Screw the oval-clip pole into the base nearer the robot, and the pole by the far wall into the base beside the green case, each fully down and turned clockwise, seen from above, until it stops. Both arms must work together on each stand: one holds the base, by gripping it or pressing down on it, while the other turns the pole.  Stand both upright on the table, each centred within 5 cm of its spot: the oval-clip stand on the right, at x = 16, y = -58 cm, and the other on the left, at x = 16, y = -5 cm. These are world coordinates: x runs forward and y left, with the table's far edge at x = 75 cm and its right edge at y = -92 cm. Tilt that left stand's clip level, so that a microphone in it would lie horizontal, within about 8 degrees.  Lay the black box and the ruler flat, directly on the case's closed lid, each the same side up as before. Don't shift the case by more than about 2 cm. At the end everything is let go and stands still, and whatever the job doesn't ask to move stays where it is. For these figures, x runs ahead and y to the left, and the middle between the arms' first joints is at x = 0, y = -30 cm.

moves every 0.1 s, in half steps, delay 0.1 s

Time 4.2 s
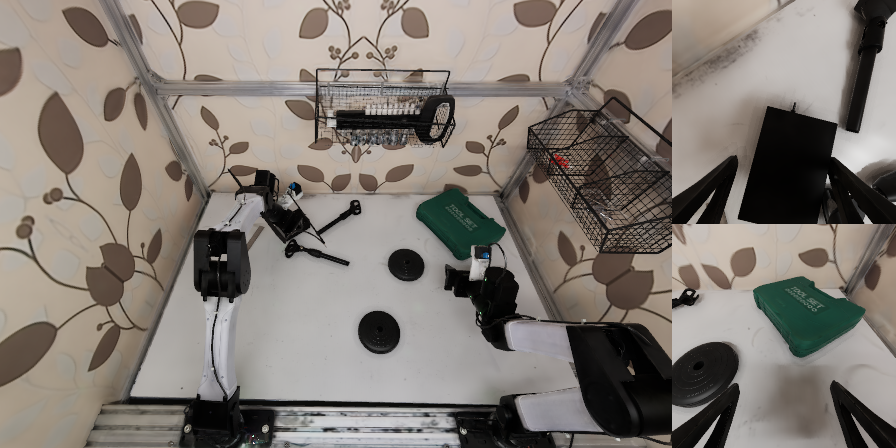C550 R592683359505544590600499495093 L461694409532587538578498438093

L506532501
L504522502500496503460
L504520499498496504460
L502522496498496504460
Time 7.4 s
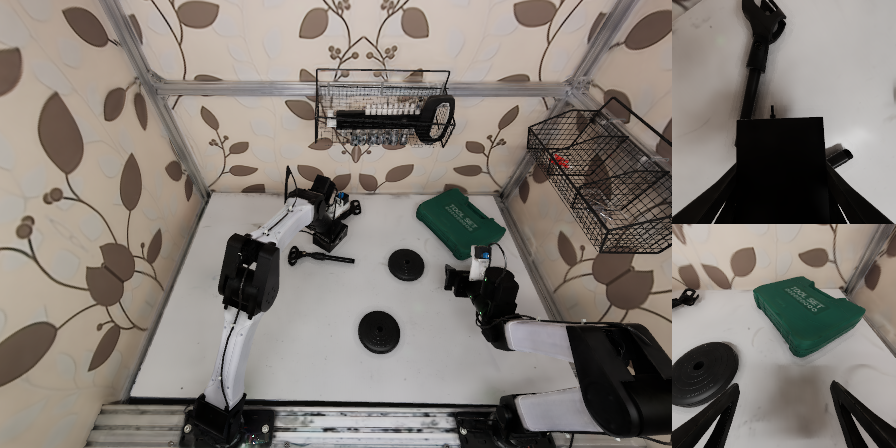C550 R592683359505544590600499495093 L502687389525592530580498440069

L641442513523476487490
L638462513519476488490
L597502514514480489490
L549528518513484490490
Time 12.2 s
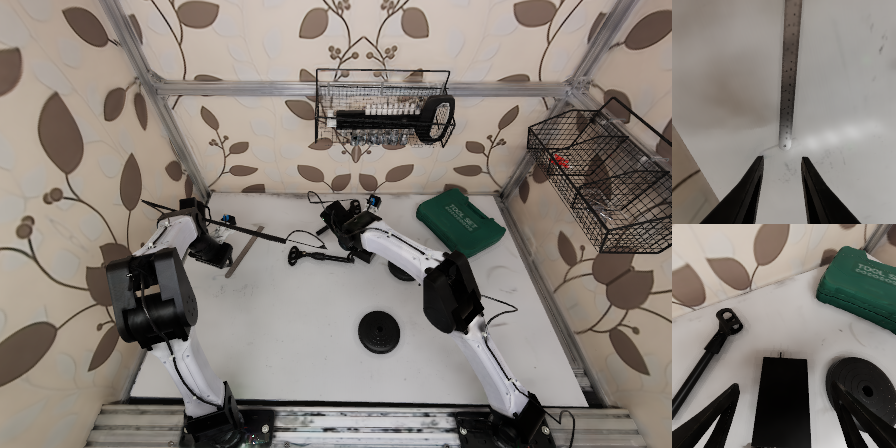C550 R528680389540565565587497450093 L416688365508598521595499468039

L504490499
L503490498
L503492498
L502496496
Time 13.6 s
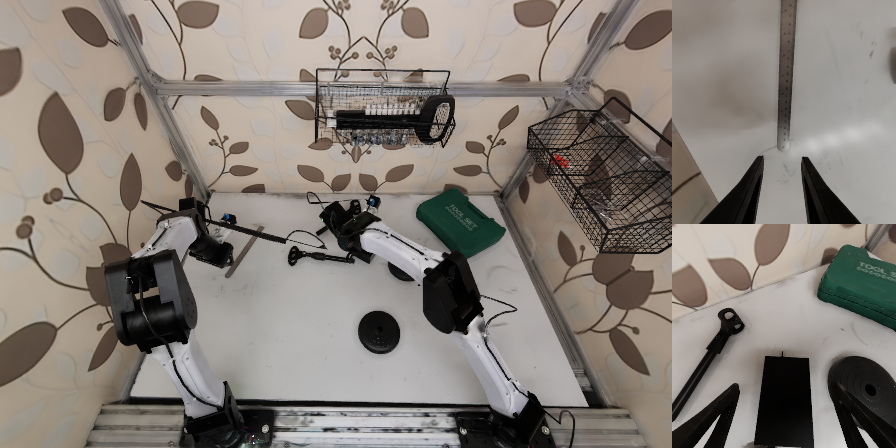C550 R527682389540565565586498449093 L417688365509597523594500466037

R504580495499506498500 L496586505497506500500
R504574499 L498582504
R504558505 L496562508
R502546506506504501500 L497548510
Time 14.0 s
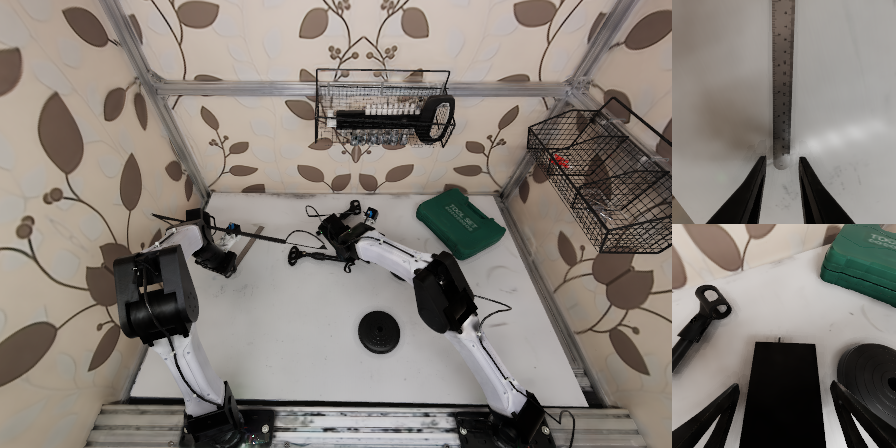C550 R527694388541566563585496448093 L417698365509597522593499464034

R504530505 L498536507
R504520505 L498530501
R505512504 L499526498
R507510502 L499526496493500498500
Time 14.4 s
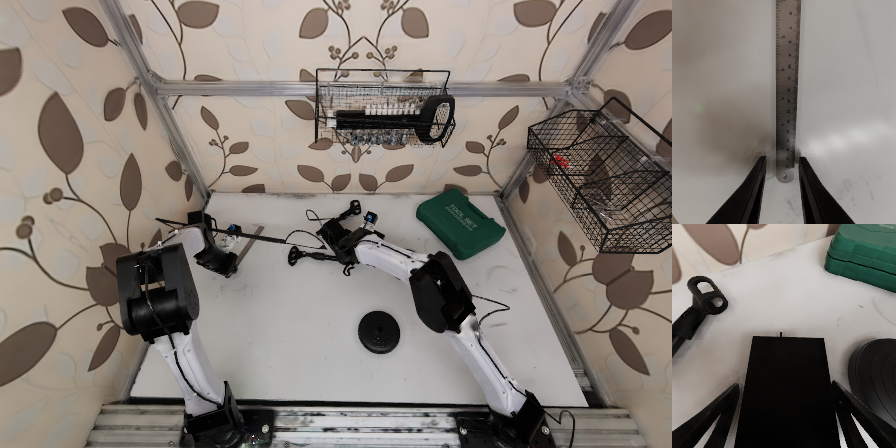C550 R526696388540566564585498448093 L417699367508597524593501464034

R507510502500502497460 L501526494493500498491
R507510500499502496460 L500526493493500498491
R507510500499502496460 L501520494494500499495
R507510500499502496460 L499518496
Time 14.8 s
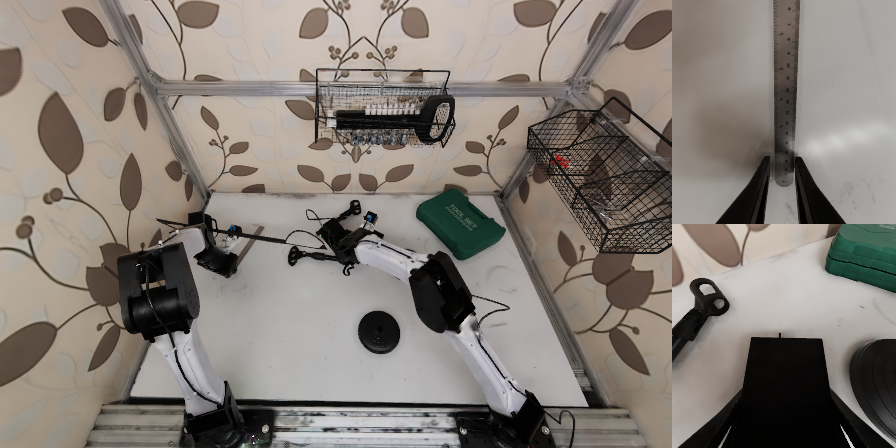C550 R526696388541565564585499448068 L417701366509597524593500464026

R507510500498502497460 L498518497
R507510500498502497460 L498518494
R504510499 L498516494496500501485
R503510498 L498516491496500501485
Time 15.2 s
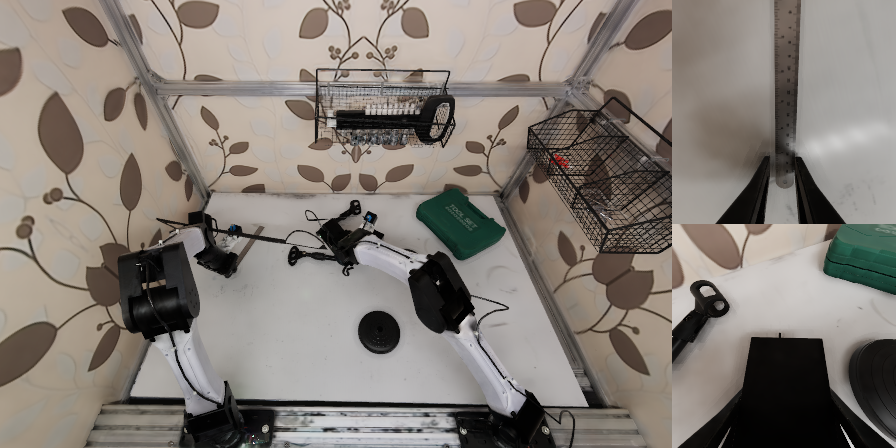C550 R526696389542564565585499447068 L417701367510597524593500464019

R503510498 L497516490494500499491
R502510496 L499516488493500500492
R502510496 L499516488493500500492
R501510494 L500516490493500500490
R501510494 L499516488
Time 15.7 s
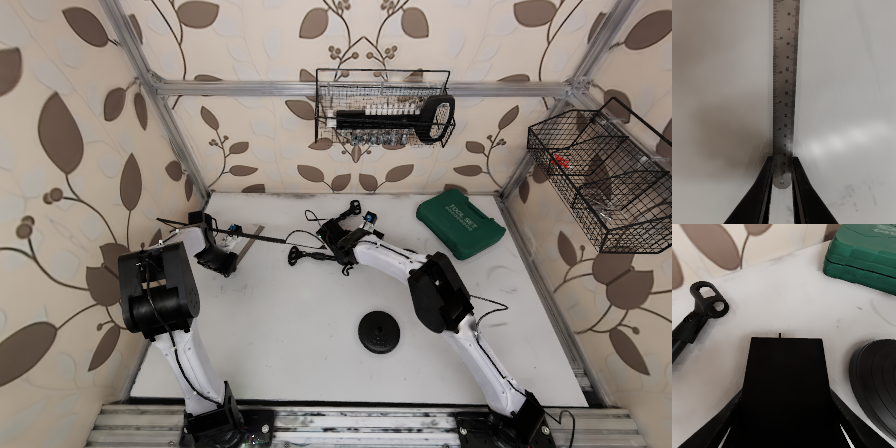C550 R526696389542564565584499446068 L417701367510597524593500463019

R502510496 L499516488
R502510496 L499516488
R502510496 L499516488
R501510494 L499516488
R502508496 L499516488
R502508496 L497516487
R502510496 L499516488
R500508497 L499516488
R500508497 L500516487
R500508497 L497516487
R500508497 L497516487
R500508497 L497516487
R501478494 L501494484
R503446490 L501470482
R506396485 L502434476
R509346483 L502396476
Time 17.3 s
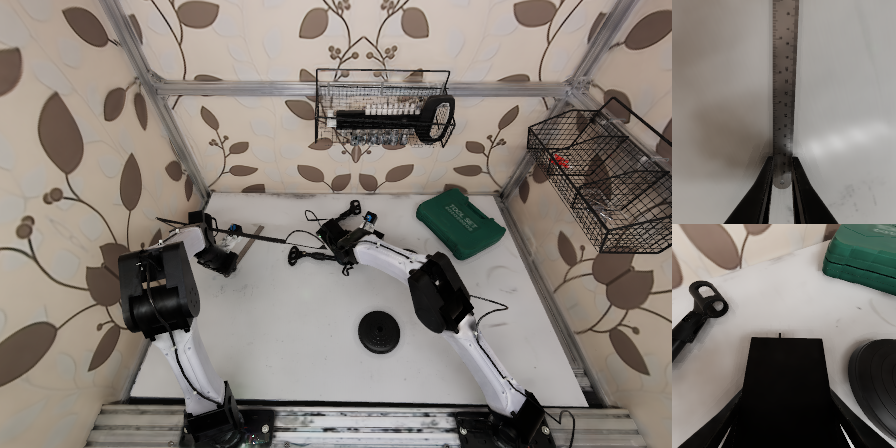C550 R527696387543565563584496447068 L417700367510597522593499463019

R518306494502492503490 L505362476
R523274507511484511490 L507336480505502504490
R534286524516472518490 L543348484508524504490
R545306539521462521490 L582376482508544504490
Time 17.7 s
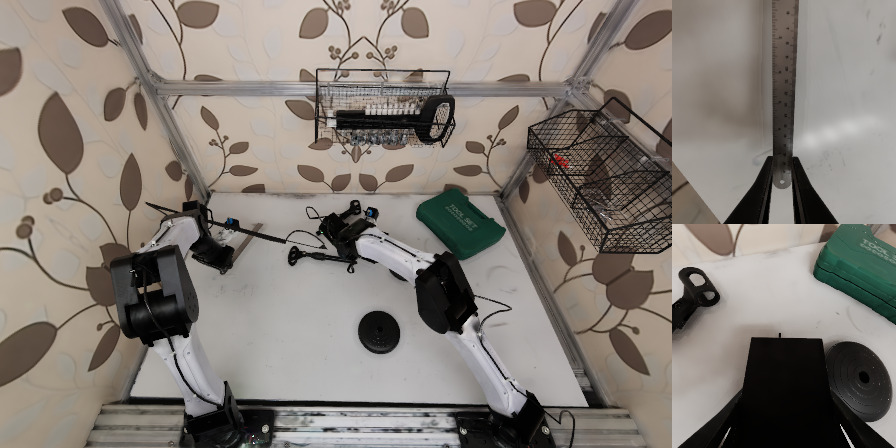C550 R531685383542571557588484455068 L418685364511598519592498462019

R550344555523456523490 L627418481504568502490
R540372565525450523490 L645444479501580502490
R523382573528444524490 L647450485506586498490
R513374573534440524490 L644448493511586494490
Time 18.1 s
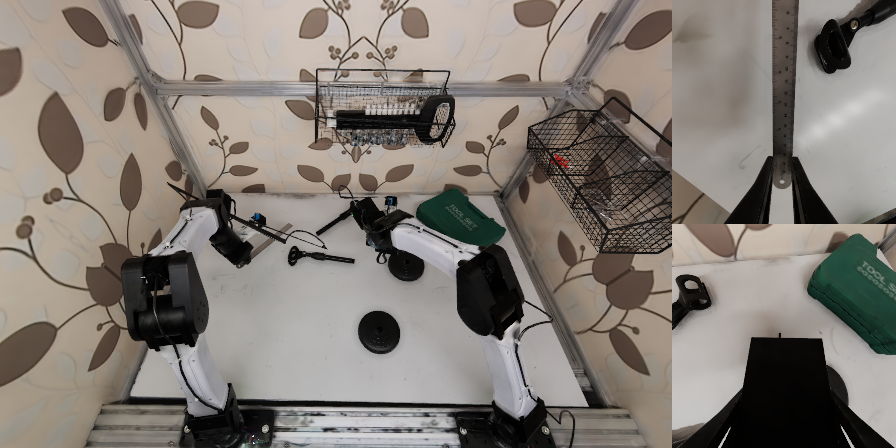C550 R545684385528578556595484474068 L440681362515598511571497430019

R508360577541440527490 L643452496511586494490
R511348580546440528490 L644458498508588497490
R512342581549440528490 L646468494505588496490
R513342583552440525490 L646472489501588494490
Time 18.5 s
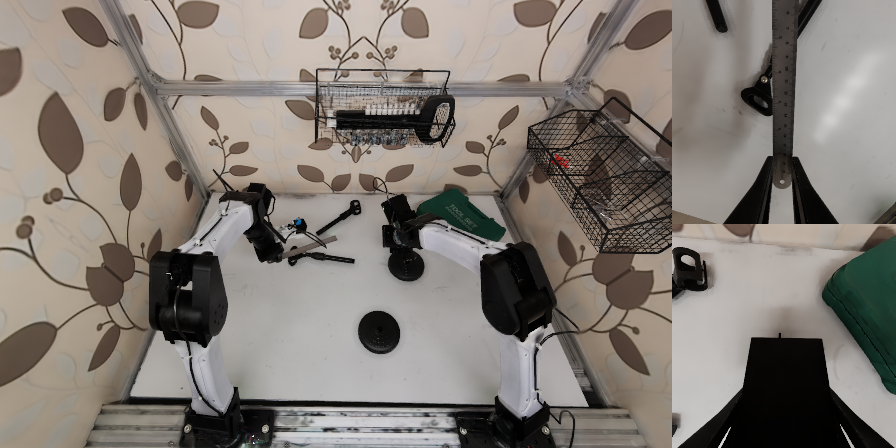C550 R553686389507582557600491500068 L465678364520598506532500405019

R506342576553444523490 L623472486500576493490
R501342570553450520490 L603468487501566492490
R485340559552464518490 L558468483500542493490
R476336551551476517490 L527468482500522493490
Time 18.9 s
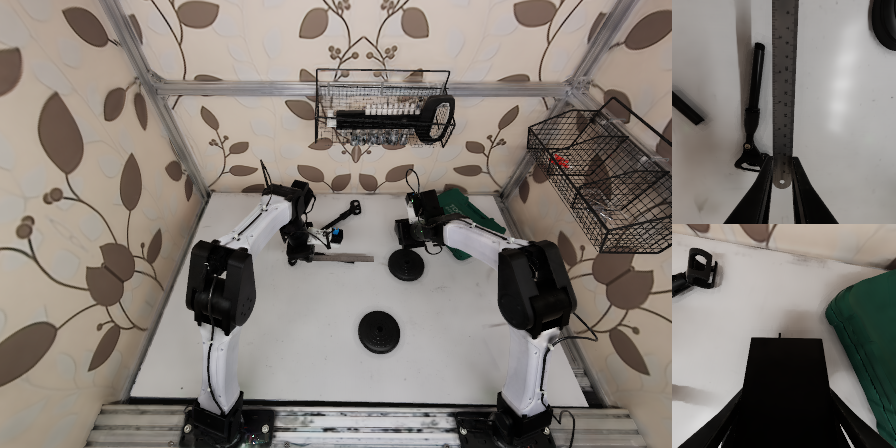C550 R560687394491581557598498520068 L484679363522598498495499400019

R470338546549486515490 L503468485501508494490
R473338543549492515490 L500468490501504494490
R478340544548494514490 L501468492
R480340543547496515490 L501468492
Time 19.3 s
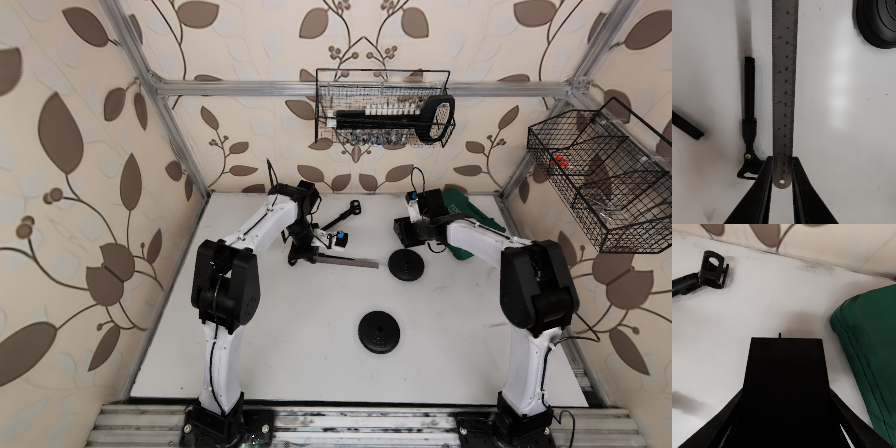C550 R558686394486580558597499525068 L484679362522598496491498400019

R482348542545498513490 L501468494
R485368537539500511490 L502470499504498495490
R489400529529500508490 L501472502505498496490
R493436520519500505490 L500476503506498498490
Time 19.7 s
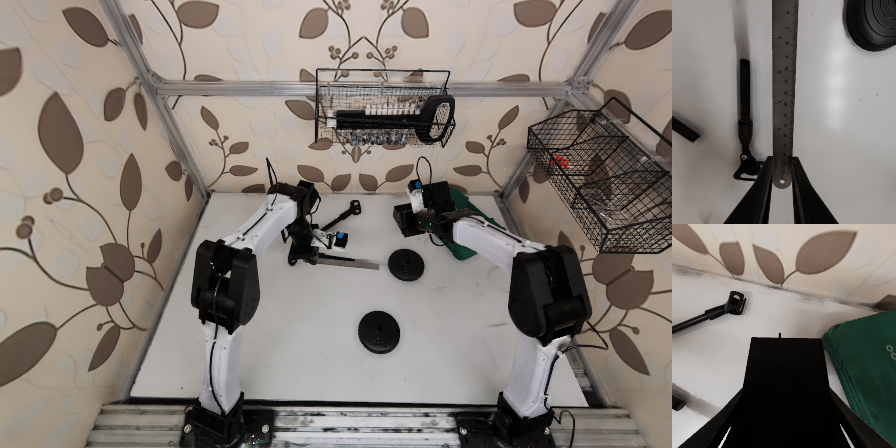C550 R556671398482570569597499526068 L485678361523597495491497401019

R497468512510500503490 L500480503
R500492503 L500490503
hold
L498506501
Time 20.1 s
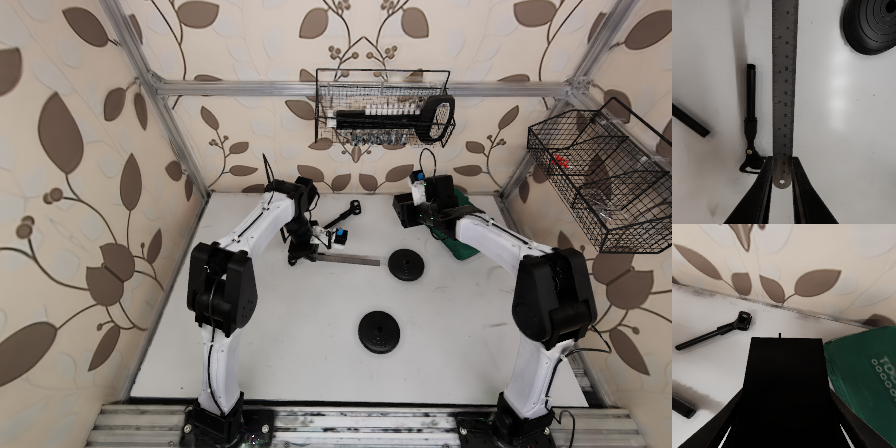C550 R556667400481566573597499526068 L485674361524597497490500400019

L498506501
L500506500
L500506500
R502504499 L500506500
R502506499 L500506500
R502506499 L500504500
R500506497 L500506500
R502506499 L500506500
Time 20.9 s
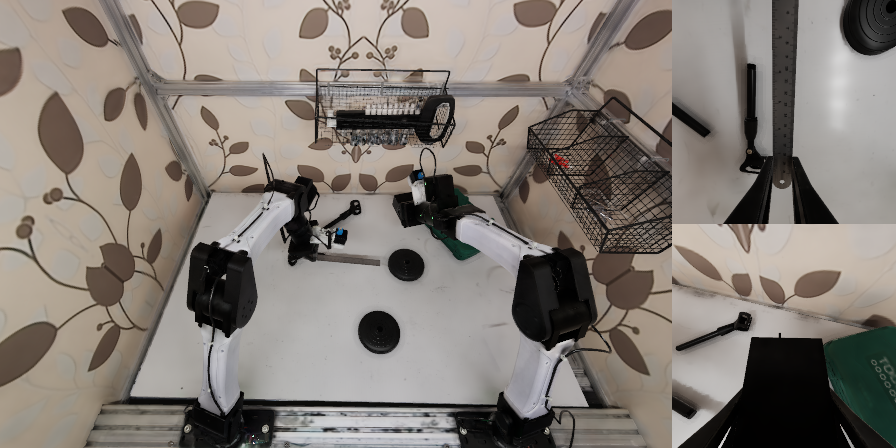C550 R556666400481566573597499526068 L485674361524597497491500400019

R502504499 L500504500
L500504500
L499504498
L499504498
R525506513 L499504498
R552508525 L499504498
R588514546 L499504498
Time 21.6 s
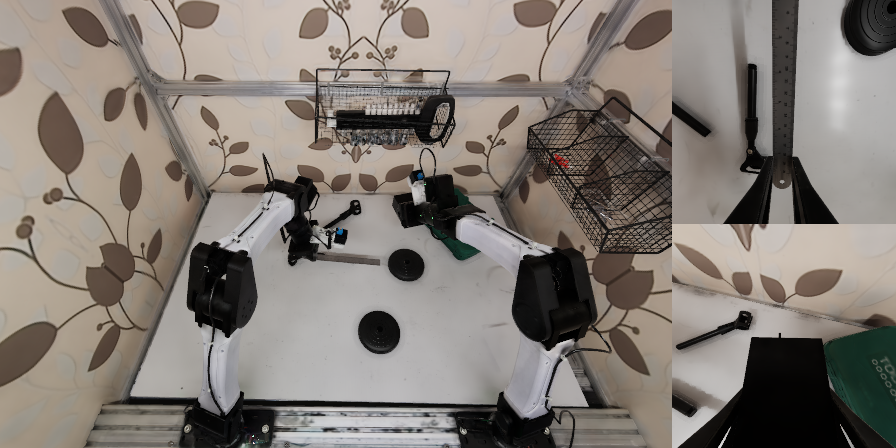C550 R556666401480566572596500527068 L485675362524597498491500400019

R623526562 L499504498
R635546568
R627566561492498499490
R594576547490494500490
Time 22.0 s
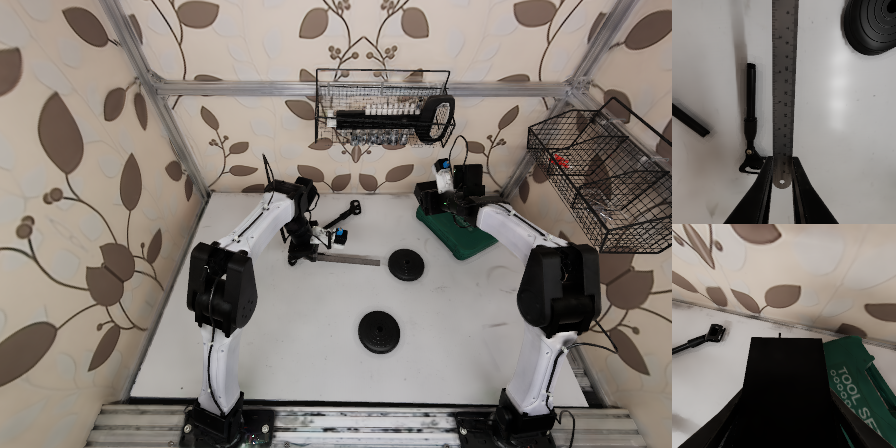C550 R579665412484563576598499522068 L485675361524597497491500400019

R568578536490490500490
R552576528493490500490
R543572527494490502490
R541574524494492502490
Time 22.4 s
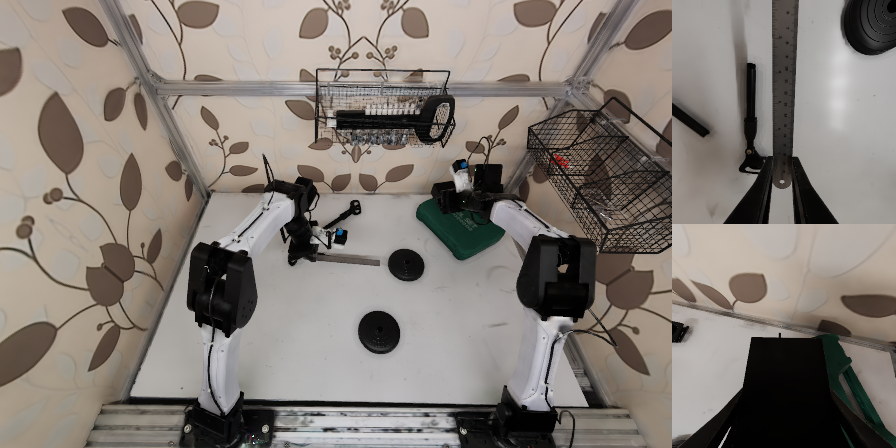C550 R591673418483565574597499523068 L485675361524597497491500400019

R537574525496494501490
R529568515
R517560509
R505544506
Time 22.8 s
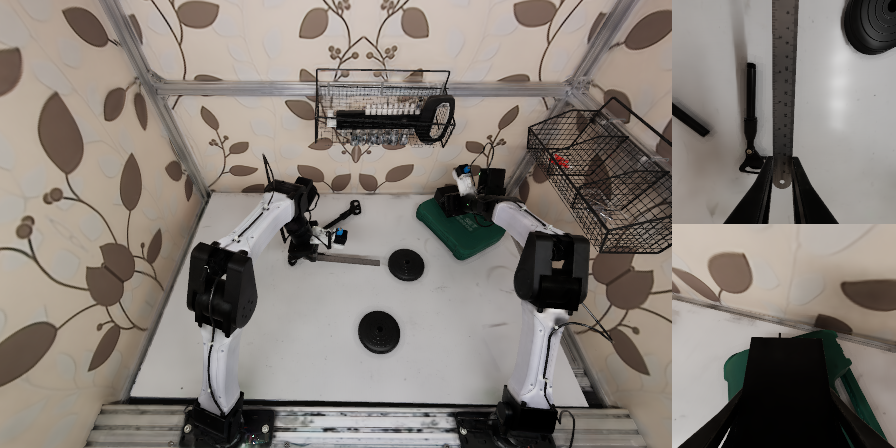C550 R597680420483567572597499524068 L485675361524597498491500400019

R502534506
R501532504500496503526
R500536503498498504526
R498536501497498502523
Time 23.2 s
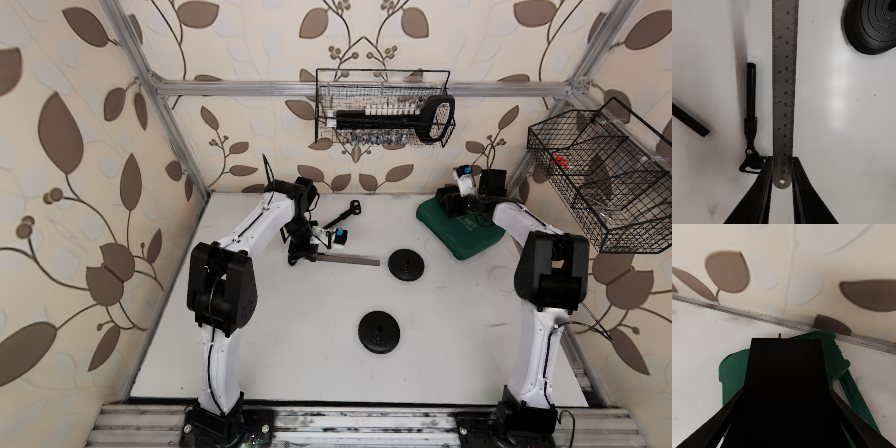C550 R597678422482564574597498525092 L485675361524597498491500400019

R499542498494498502500
R501546494491500502500
R500544493491500502500
R500530493493500500500
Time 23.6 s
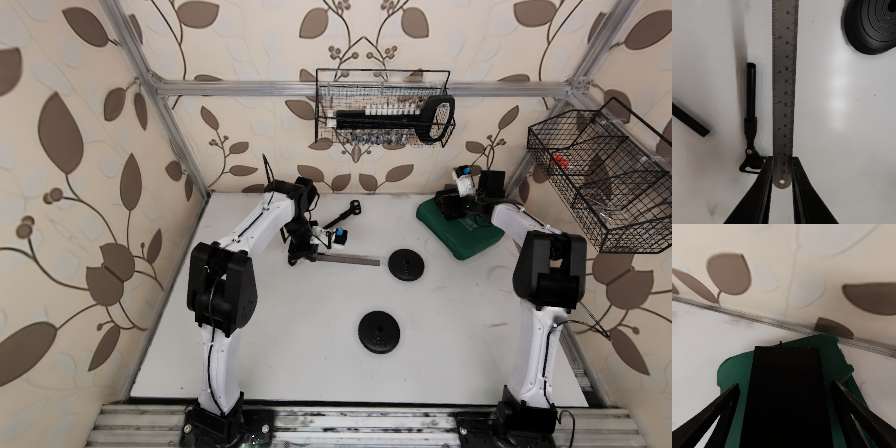C550 R596682422481565574597499526093 L485675361524597498491500400019

R500514493
R508498464
R517488434
R529464390
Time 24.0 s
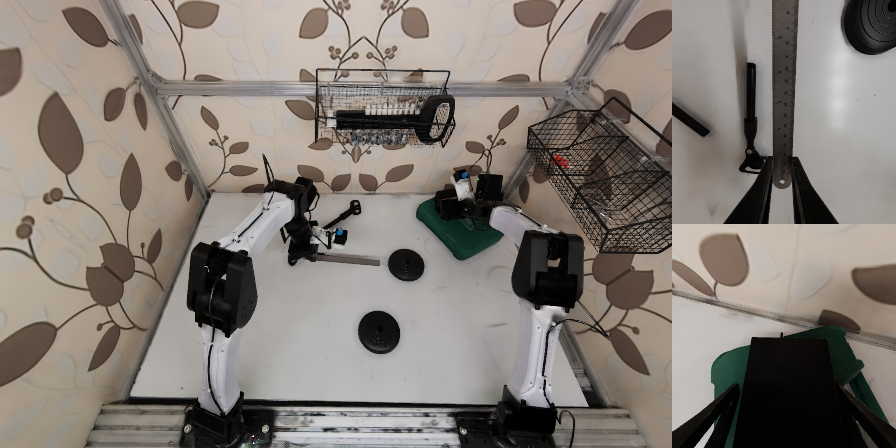C550 R596687418480567572596500527093 L485675361524597498491500400019

R541428363
R494418371
R443410395512500499500
R388414419514498499500
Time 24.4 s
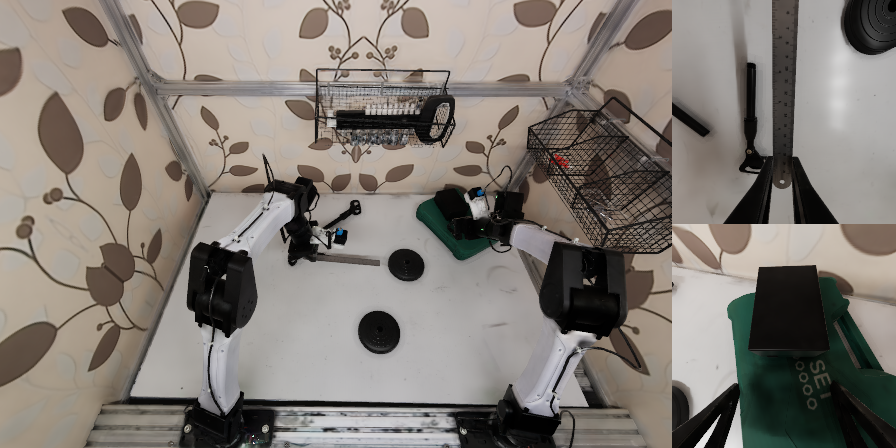C550 R600681395481570569597502525093 L485675361524597498491500400019

R358428427512498499500
R368440430507490500500
R391448433502482499500
R404452430500458500488
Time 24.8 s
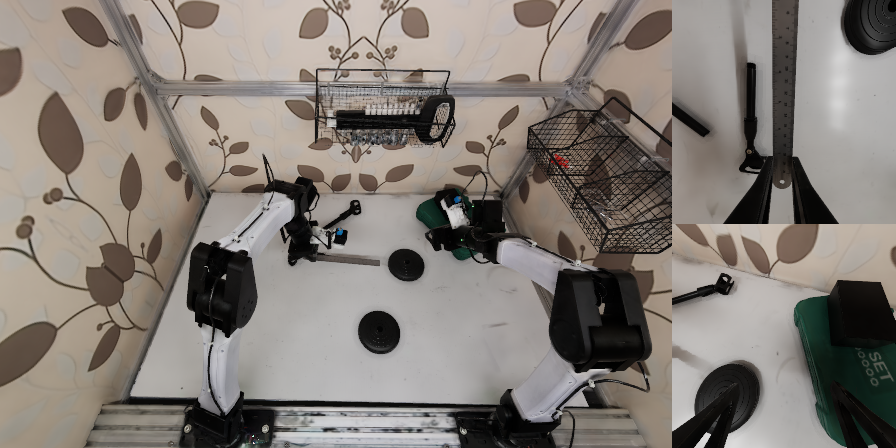C550 R574674384472568568593501537093 L485675361524597498491500400019

R404460420494434499488
R394466407497408502485
R381464400499392506491
R371452400508382514486
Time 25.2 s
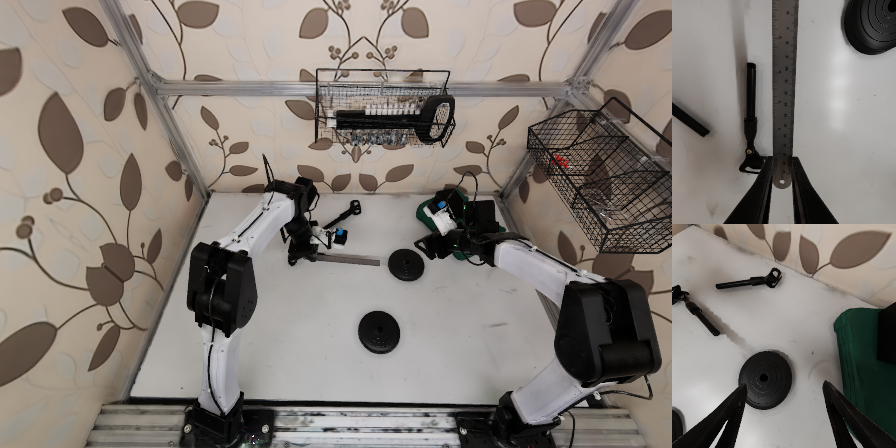C550 R561671374450569552575503566073 L485675361524597498491500400019

R367452398513380520490
R361482400512388526489
R356510401511398527493
R373532426506428521500
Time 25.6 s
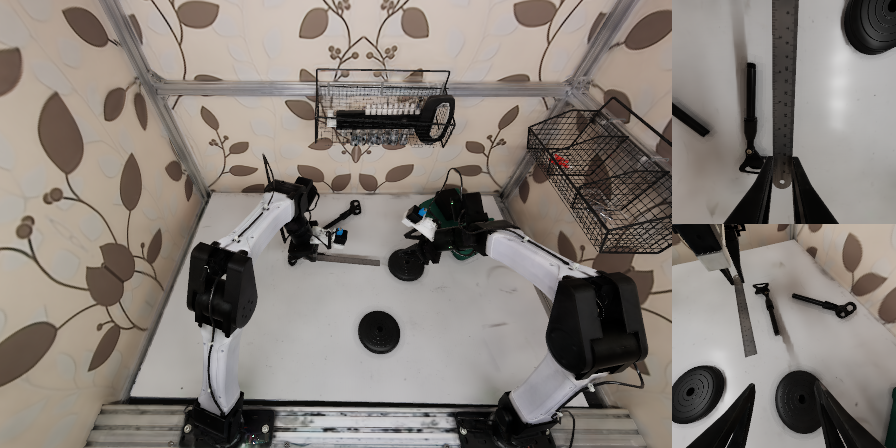C550 R540668363423560521528502596057 L485675361524597498491500400019

R394536453505456516500
R423528481504478512500
R441524495504490509500
R465518497499496506500
